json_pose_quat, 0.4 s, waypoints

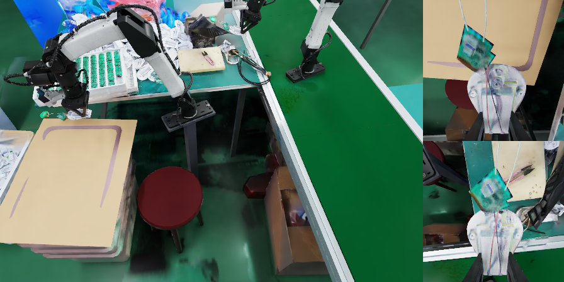R 141 -10 236, 14 30 -94, 90 -43 0, 25. L 102 675 118, 2 5 -100, 93 -37 0, 25. Camera -664 572 818, 51 -29 -81, -47 -88 2
{"right": {"position": [0.141, -0.010, 0.236], "rotation": [0.091, -0.834, -0.526, -0.141], "gripper": 0.025}, "left": {"position": [0.102, 0.675, 0.118], "rotation": [0.014, -0.827, -0.561, -0.024], "gripper": 0.025}}

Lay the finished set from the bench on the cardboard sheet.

{"right": {"position": [0.158, 0.112, 0.143], "rotation": [0.053, -0.835, -0.542, -0.076], "gripper": 0.000}, "left": {"position": [0.030, 0.786, 0.007], "rotation": [0.002, -0.845, -0.535, -0.004], "gripper": 0.000}}
